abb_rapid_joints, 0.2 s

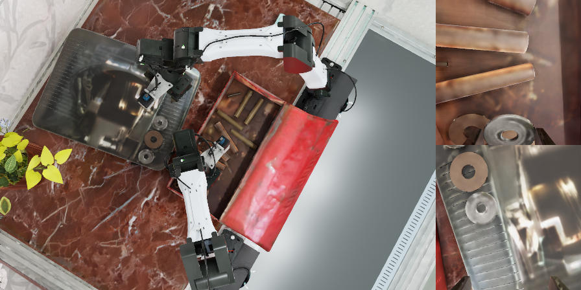R joints 30 114 104 -60 -17 -49, 372 -37 164, 13 42 -90, 99 -16 7, 65. L joints -46 95 60 -57 12 53, 163 88 59, -17 -12 -98, -98 15 15, 43. Camera 102 123 1292, 6 -10 -99, -86 -51 0
T_ROB_R: MoveAbsJ [29.6,113.9,103.5,-60.2,-17.0,-49.3], vmax, fine, tool0;
T_ROB_R: g_MoveTo 65.5;
T_ROB_L: MoveAbsJ [-45.7,94.8,59.8,-56.9,11.7,52.6], vmax, fine, tool0;
T_ROB_L: g_MoveTo 42.7;

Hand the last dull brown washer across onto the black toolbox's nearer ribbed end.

T_ROB_R: MoveAbsJ [25.1,103.3,87.8,-46.4,-34.1,-52.3], vmax, fine, tool0;
T_ROB_R: g_MoveTo 65.3;
T_ROB_L: MoveAbsJ [-39.8,93.6,64.3,-63.4,23.4,50.4], vmax, fine, tool0;
T_ROB_L: g_MoveTo 31.0;
